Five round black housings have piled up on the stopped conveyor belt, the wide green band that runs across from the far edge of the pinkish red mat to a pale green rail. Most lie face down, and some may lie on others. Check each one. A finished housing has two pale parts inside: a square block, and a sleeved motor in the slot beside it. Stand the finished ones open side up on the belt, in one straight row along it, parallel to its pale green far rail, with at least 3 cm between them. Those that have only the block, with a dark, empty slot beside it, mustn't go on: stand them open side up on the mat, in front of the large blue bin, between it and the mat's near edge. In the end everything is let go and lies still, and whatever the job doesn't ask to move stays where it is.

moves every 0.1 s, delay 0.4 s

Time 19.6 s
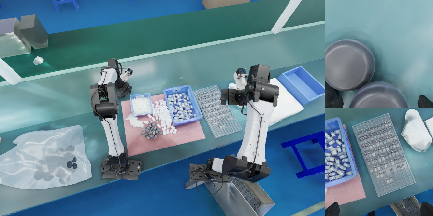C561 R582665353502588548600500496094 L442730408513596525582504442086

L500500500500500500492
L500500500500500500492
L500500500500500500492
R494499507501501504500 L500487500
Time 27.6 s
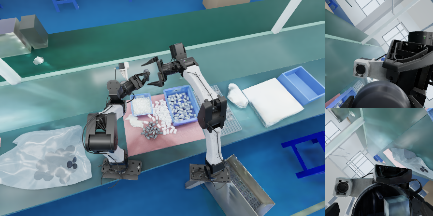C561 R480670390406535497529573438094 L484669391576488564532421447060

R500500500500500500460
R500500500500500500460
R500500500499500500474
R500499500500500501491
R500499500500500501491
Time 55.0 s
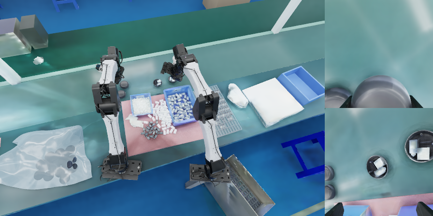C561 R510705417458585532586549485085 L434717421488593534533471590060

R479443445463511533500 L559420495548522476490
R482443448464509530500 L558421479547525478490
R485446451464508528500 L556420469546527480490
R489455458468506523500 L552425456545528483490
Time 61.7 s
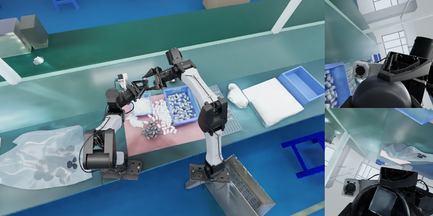C561 R479676380411545492529542414060 L483675380575497567515404478061

R522501507 L478501500499498501500
R530508502504500493490 L468506521496492505500
R535515496508501487490 L465512540492487509500
R536528481512501476490 L467523558488483516500
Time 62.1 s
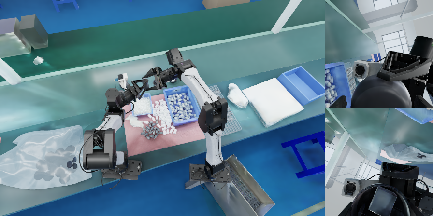C561 R479676379411545492530542414060 L483675380575497566515404478078

R538535468516502468490 L465539567483479522500
R544538461519501462490 L462557563478478528500
R549541461521499459490 L459567555475479533500
R557543465521498456490 L458574540472484538500
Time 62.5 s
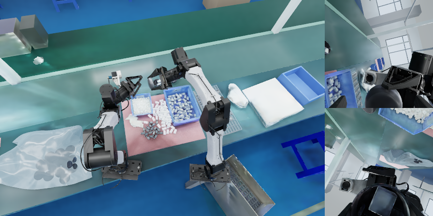C561 R488678380415552495531543415060 L474674387570502571520404482078

R564546469521497455490 L457576527470488541500
R570544471520496454490 L457575511468494542500
R574540471519495453490 L458573498466498542500
R577535472519494453490 L461568483464504542500
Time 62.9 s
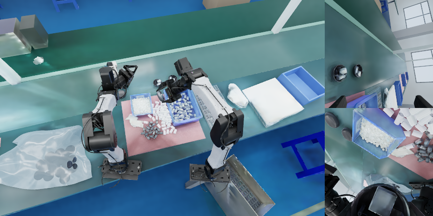C561 R501687366436577507545545423060 L464684408552529581543410505078

R579531472518493452490 L462563473463508541500
R578529475516493453490 L464554464462513538505
R576527478515493454490 L465547459462515535505
R564531485512495460490 L470537457465515529500
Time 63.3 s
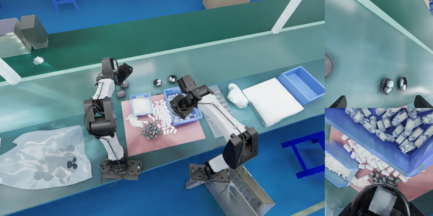C561 R522699353471593521565536433060 L451700416529565571570435531078

R554535490510496466490 L474530457469515525500
R535537499507497476490 L481523461474512519500
R522537504506498484490 L485517468479510514500
R510535509505498490490 L489514475484507510500
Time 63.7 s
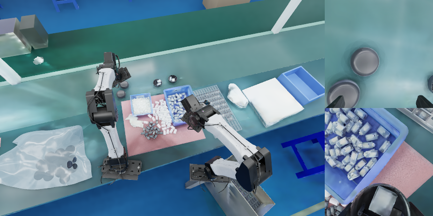C561 R544708342507593536581516443060 L442712412509589545588472537083

R505535510504499493490 L491511479487506508500
R503531509503499495490 L493510483489504506500
R502525508503500496490 L495509487491503505500
R502516507503500496490 L496509489493502504500
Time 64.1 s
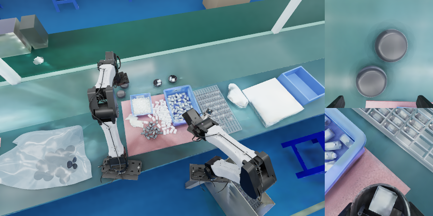C561 R555721338524588541584502446060 L438716405499597526595493531083

R503512506502500496490 L497509489493501503500
R504509503501500496490 L497509489494501503500
R506507501500500495490 L498509491494501502500
R507506499499500495490 L498506494496501501500
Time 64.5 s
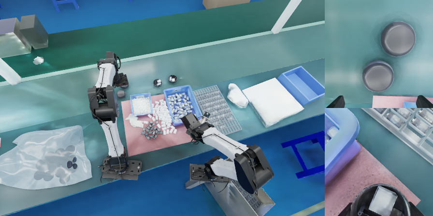C561 R555730339525587543585502447060 L437716403496598521596497528083

R507506498499500494490 L499504496
R507507497498500494490
R508506497498500494490
R506505498498500495490
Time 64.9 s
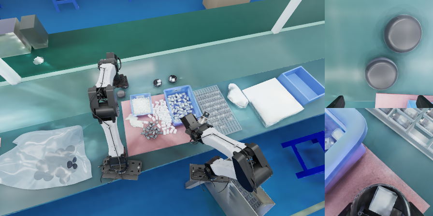C561 R554731341524586546585504447060 L436717401495598517596500528083

R504503499499500497490
R502501500
hold
hold
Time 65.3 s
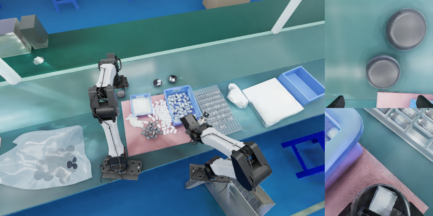C561 R555732341526585545585502447060 L436718400495599515596501527083

hold
hold
R500500499500500500519 L502511502
R500499499500500500519 L503524503
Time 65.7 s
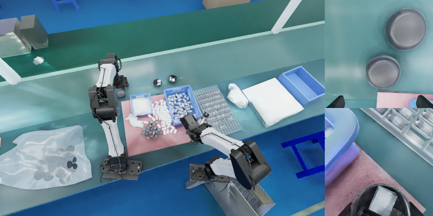C561 R556732341528585545585500447060 L436718400495599515596501527083

R500498499500500500514 L503534503
R500498499 L503540502
R500487500 L503537504
R500475500 L502532505
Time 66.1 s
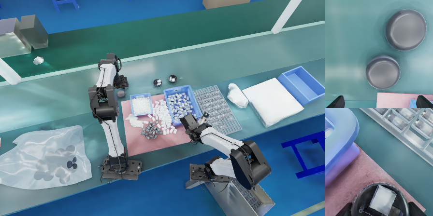C561 R556732341528585545585499447071 L436719401495599516596501527083

R499462501 L502524505
R498453502 L501519503
R500459500 L501514501
R502468496 L502511499
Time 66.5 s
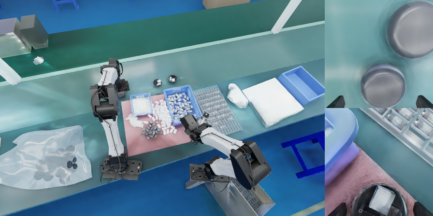C561 R556732340529585544585499447078 L436729401495599515596501527083

R504480494497500498500 L502510498
R503484494 L502510497
R502488497 L502510496
R500489499 L502510496
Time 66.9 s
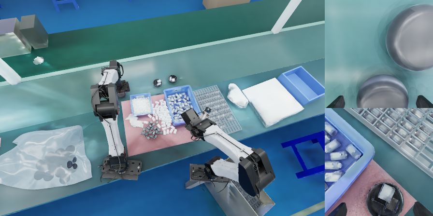C561 R555719342527584547585502447078 L436732402495598517596501527083

R499491501 L502509496
R499491502 L501506498
R498490503502500502500 L501502499
R498490503503500502500
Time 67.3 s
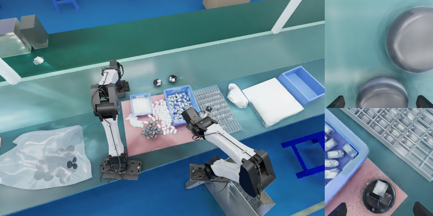C561 R556717341529585544585498447078 L436732402495598517596501526083

R498492503
R499496501
hold
hold
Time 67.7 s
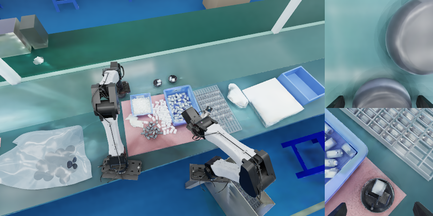C561 R556716340529585544585498447078 L437735402495599515596501527083

hold
hold
L500499500500500500468
L500498500500500500468
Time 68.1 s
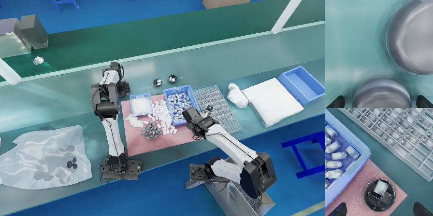C561 R556715341528585545585500447078 L437735402495599515596501527083

L500498500500500500481
L500499500500500500491
L500499500500500500491
L500498500500500500491
R492497504497500504500 L500487500
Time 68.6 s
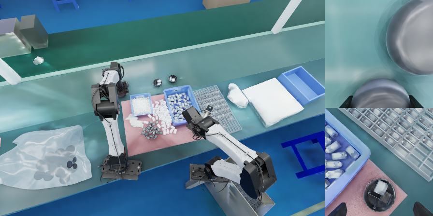C561 R556715341528585545585500447078 L437735401495599515596501527060

R484495509495500508500 L500475500
R465489520490499518500 L505461508505499498490
R451487526485498526500 L510451517511497495490
R438482533481497535506 L523453530522495488490
R431480535479496540506 L534456540531494481490
R429478536478495544506 L543458545537495475490
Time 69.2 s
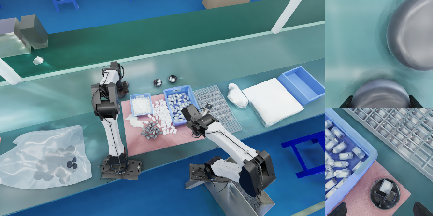C561 R553712343524586544585503448078 L437733401495599514596501527060

R429476535477494545500 L547459548540496471490
R434472535478493547500 L550452546541499469490
R438467536480492548500 L551441543543501468490
R446463536481492550505 L551428533543505467490
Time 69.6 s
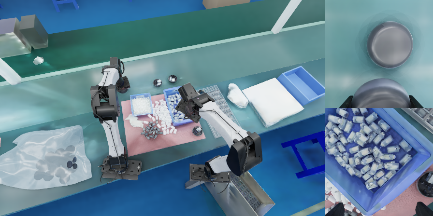C561 R534704357496595532582522447084 L443725406503596529594488531060

R452460537482491550505 L551418525544508467490
R463460533484491549505 L550412511543512468490
R472461529486491547500 L550409499543516469490
R482467520488492541500 L549408483541520471490
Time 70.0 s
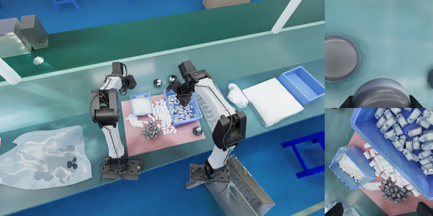C561 R515693373455588515570545444087 L456722414524580556585455527060

R488470515490493536500 L547407471541522472490
R492477509492494528500 L541411460538523476490
R495482506493495523500 L537416453536524480490
R498488504494496517500 L529426455532521485490
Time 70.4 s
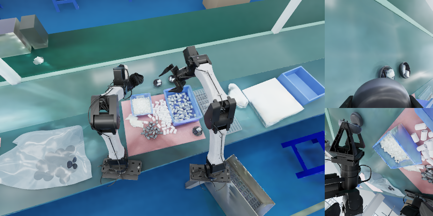C561 R504682388422563503549564441093 L470709414547549573569428503060

R500493503495497514500 L523436458529519488490
R501497502495498510500 L516449466524514492490
R501500501496498508500 L511458472520511495490
R501502502496499507500 L508465479517508497490
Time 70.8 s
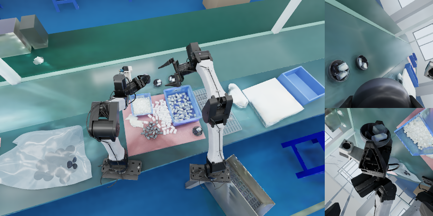C561 R501675392410544497536570439093 L482694403568517571549417473060

R501504502497499506500 L506468483515507498490
R501504503497499506500 L504474487513505499490
R501505503496499506500 L502477490511503499490
R501505503497499505500 L502479491511502499490
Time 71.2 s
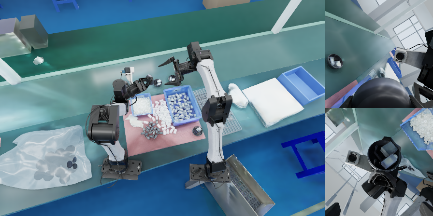C561 R501673392408539495534571438093 L487686395577502564538418457060

R501506502497499504500 L501479493510502500490
R500503501 L501480493510502500490
L501480494510502500490
L500482495509501500490
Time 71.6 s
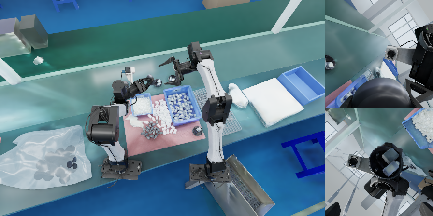C561 R501672392407537495532571437093 L488684393579499561535419453060

L500488497506500500490
L500495499503500500490
hold
L500503501
